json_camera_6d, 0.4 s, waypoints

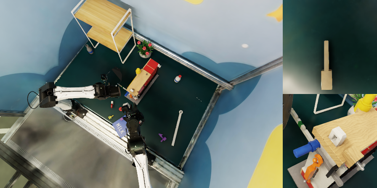R -51 71 784, -11 -79 61, 92 -31 -24, 19. L -244 -41 966, -7 -26 96, 99 -15 3, 33. Camera 1007, 1 -21 -98
{"right": {"position": [-0.051, 0.071, 0.784], "rotation": [-0.381, -0.534, -0.755, 0.919, -0.312, -0.243], "gripper": 0.019}, "left": {"position": [-0.244, -0.041, 0.966], "rotation": [-0.140, -0.954, -0.264, 0.988, -0.154, 0.030], "gripper": 0.033}}

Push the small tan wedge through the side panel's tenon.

{"right": {"position": [-0.051, 0.071, 0.784], "rotation": [-0.381, -0.534, -0.755, 0.919, -0.312, -0.243], "gripper": 0.019}, "left": {"position": [-0.240, -0.032, 0.992], "rotation": [-0.148, -0.859, -0.490, 0.985, -0.170, 0.002], "gripper": 0.036}}
